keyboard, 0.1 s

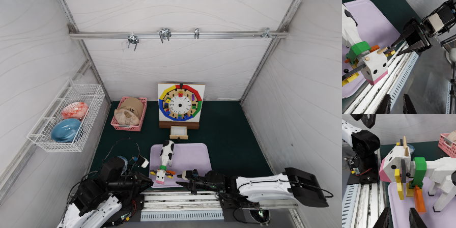R 40 737 191, -94 28 20, 20 -2 98, 27. L -92 659 160, 83 54 15, 48 -56 -67, 14. Camera 881, 0 77 64, 100 0 0

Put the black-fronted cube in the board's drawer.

L> x1
